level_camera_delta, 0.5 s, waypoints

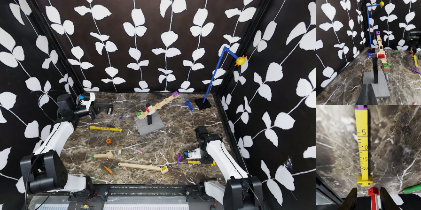R 283 824 283, 27 96 2, 6 -3 100, 36. L -265 590 484, 91 7 40, 39 10 -91, 0. Camera 892, 1 77 64, 100 -1 0

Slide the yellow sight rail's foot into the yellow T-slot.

R502500494496500498501 L500500500
